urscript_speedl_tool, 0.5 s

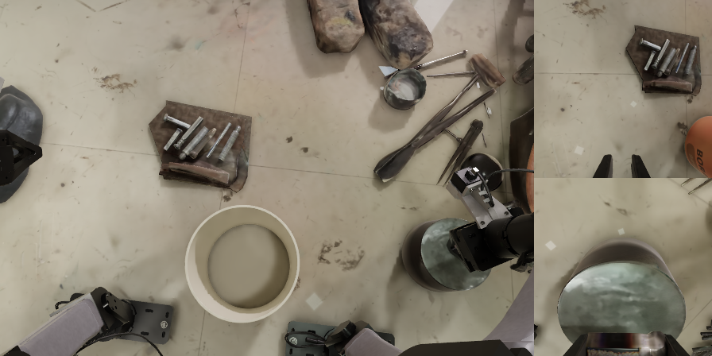R 343 621 56, -1 100 4, 93 0 36, 54. L -343 488 171, 23 89 40, 97 -20 -12, 15. Camera 749, 0 97 26, 100 0 0

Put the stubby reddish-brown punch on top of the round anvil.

speedl(in_tool([-0.002, 0.001, 0.029, 0.01, 0.00, 0.01]), a=5) # right
rq_move(121) # right
speedl(in_tool([0.000, 0.000, 0.000, 0.00, 0.00, 0.00]), a=5) # left
rq_move(215) # left
